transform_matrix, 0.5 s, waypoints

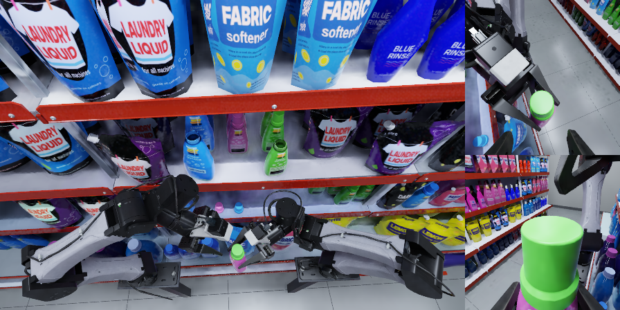R 5 1 243, -51 86 -6, 86 51 1, 50. L 24 38 332, -27 -73 -62, -94 34 1, 53. Camera -136 -3 969, 54 1 -84, -3 -100 -3
right matrix: -0.041 0.862 -0.505 0.005 0.050 0.507 0.861 0.001 0.998 0.010 -0.064 0.243; gripper: 0.050
left matrix: -0.204 -0.942 -0.268 0.024 -0.591 0.337 -0.733 0.038 0.781 0.009 -0.625 0.332; gripper: 0.053

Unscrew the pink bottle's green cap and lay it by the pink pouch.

right matrix: -0.039 0.867 -0.497 0.005 0.061 0.499 0.865 0.001 0.997 0.003 -0.072 0.243; gripper: 0.008
left matrix: -0.206 -0.939 -0.274 0.012 -0.607 0.342 -0.717 0.011 0.768 0.019 -0.641 0.312
